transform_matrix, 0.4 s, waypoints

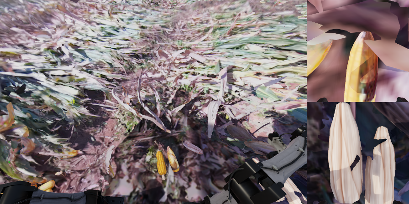R 142 -529 407, 3 -23 -97, 2 -97 23, 68. L -72 560 68, 14 -3 -99, -15 -99 1, 68. Camera -113 -19 1023, 70 5 -71, 6 -100 -1
right matrix: 0.999 0.017 0.033 0.142 0.024 -0.973 -0.231 -0.529 0.029 0.232 -0.972 0.407; gripper: 0.068
left matrix: 0.979 -0.146 0.139 -0.072 -0.143 -0.989 -0.030 0.560 0.142 0.010 -0.990 0.068; gripper: 0.068

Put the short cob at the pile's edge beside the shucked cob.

right matrix: 0.999 0.014 0.040 0.142 0.023 -0.974 -0.226 -0.529 0.035 0.227 -0.973 0.408; gripper: 0.067
left matrix: 0.976 -0.157 0.149 -0.074 -0.151 -0.987 -0.052 0.558 0.155 0.029 -0.987 0.036; gripper: 0.069
